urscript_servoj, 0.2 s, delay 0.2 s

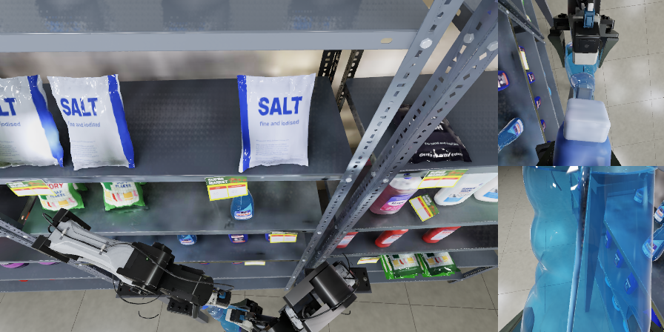R joints 125 118 24 58 42 26, -105 41 358, 21 88 -43, 97 -24 -1, 76. L joints -110 63 63 -73 1 -8, -76 110 556, -12 -27 -95, -97 22 6, 31. Camera -192 -24 1358, 55 0 -83, -2 -100 -1
servoj([2.1775, 2.0545, 0.4220, 1.0175, 0.7396, 0.4567]) # right
rq_move(44) # right
servoj([-1.9179, 1.0925, 1.1029, -1.2803, 0.0211, -0.1353]) # left
rq_move(169) # left

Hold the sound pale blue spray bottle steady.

servoj([2.1794, 2.0235, 0.4171, 1.0357, 0.7642, 0.4590]) # right
rq_move(157) # right
servoj([-1.9565, 1.0602, 1.0448, -1.2318, -0.0096, -0.1836]) # left
rq_move(255) # left
